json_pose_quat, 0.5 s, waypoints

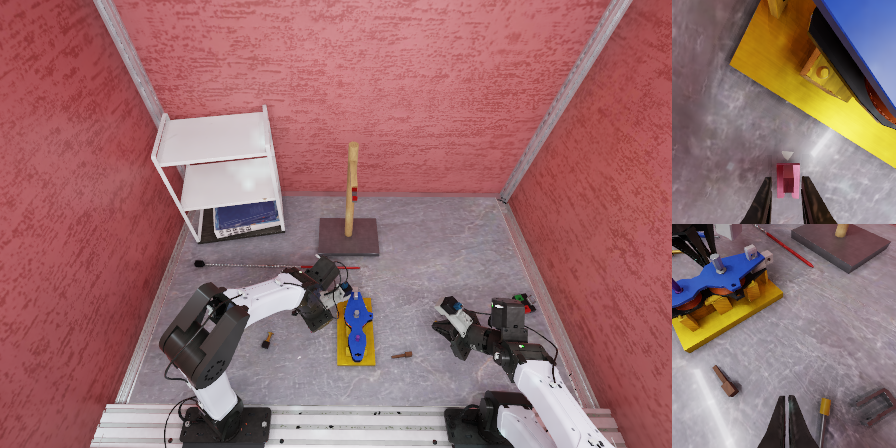R 210 -206 89, 49 62 -61, 79 -62 0, 2. L 253 101 32, 11 -15 -98, -84 -54 -1, 21. Camera -116 57 901, 63 0 -77, 1 -100 1
{"right": {"position": [0.210, -0.206, 0.089], "rotation": [0.192, -0.807, -0.393, -0.397], "gripper": 0.002}, "left": {"position": [0.253, 0.101, 0.032], "rotation": [0.039, 0.875, -0.476, 0.083], "gripper": 0.021}}

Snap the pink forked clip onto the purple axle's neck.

{"right": {"rotation": [0.191, -0.805, -0.397, -0.398]}, "left": {"position": [0.248, 0.103, 0.019], "rotation": [0.038, 0.877, -0.474, 0.073]}}
